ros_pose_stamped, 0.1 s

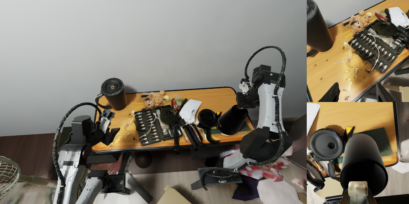R 278 -415 229, 13 -4 -99, -17 -98 2, 20. L 212 215 238, 63 -43 -65, -57 -82 -1, 52. Camera -103 29 923, 54 -1 -84, -7 -100 -3
right_pose: {position: {x: 0.2775, y: -0.4147, z: 0.2292}, orientation: {x: 0.994, y: -0.087, z: 0.064, w: 0.014}}
right_gripper: {position: 0.0204}
left_pose: {position: {x: 0.2118, y: 0.2153, z: 0.2384}, orientation: {x: 0.866, y: -0.273, z: 0.400, w: 0.122}}
left_gripper: {position: 0.0520}

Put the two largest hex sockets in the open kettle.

right_pose: {position: {x: 0.2783, y: -0.4242, z: 0.2338}, orientation: {x: 0.994, y: -0.082, z: 0.071, w: 0.007}}
right_gripper: {position: 0.0000}
left_pose: {position: {x: 0.2118, y: 0.2153, z: 0.2384}, orientation: {x: 0.867, y: -0.272, z: 0.400, w: 0.123}}
left_gripper: {position: 0.0523}
